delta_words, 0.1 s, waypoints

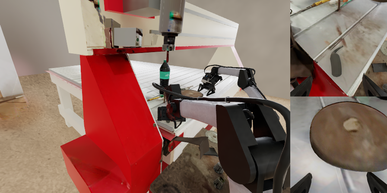R 484 390 1079, -70 62 -35, -46 -2 89, 88. L 125 349 615, 4 59 80, 100 0 -5, 82. Camera 605, 0 37 93, 100 0 0

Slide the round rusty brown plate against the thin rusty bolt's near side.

R right 5 up 5 away 15 tipnear 1 cw 5 tipright 1 close 10 L left 1 down 18 away 20 close 11
